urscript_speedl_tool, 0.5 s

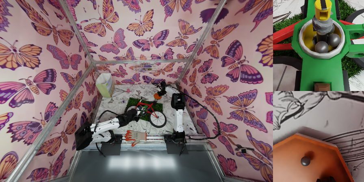R 304 865 636, -10 96 24, 94 1 35, 9. L 21 743 322, 58 60 55, 68 1 -74, 36. Camera 883, -1 77 64, 100 2 0

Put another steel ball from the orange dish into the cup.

speedl(in_tool([0.003, 0.001, 0.001, 0.00, 0.01, 0.00]), a=5) # right
rq_move(241) # right
speedl(in_tool([-0.007, -0.030, -0.005, -0.47, 0.01, 0.32]), a=5) # left
rq_move(167) # left
